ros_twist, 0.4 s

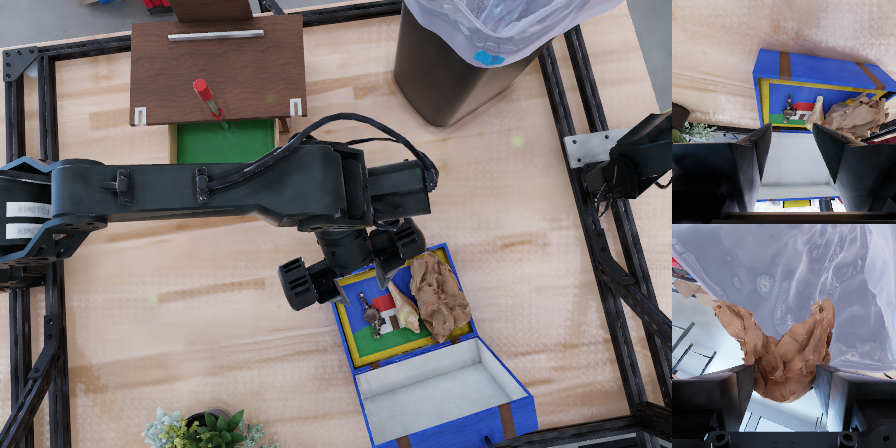R 225 -257 344, 30 61 -74, -94 4 -35, 45. L -113 -42 113, -54 -17 -82, 27 -96 1, 47. Camera -121 -3 697, 17 -3 -98, -15 -99 0

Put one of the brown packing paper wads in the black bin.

right_twist: {linear: {x: 0.065, y: 0.038, z: -0.168}, angular: {x: -0.67, y: 0.36, z: -0.04}}
right_gripper: {position: 0.035}
left_twist: {linear: {x: 0.000, y: 0.001, z: 0.000}, angular: {x: 0.01, y: 0.00, z: 0.03}}
left_gripper: {position: 0.047}
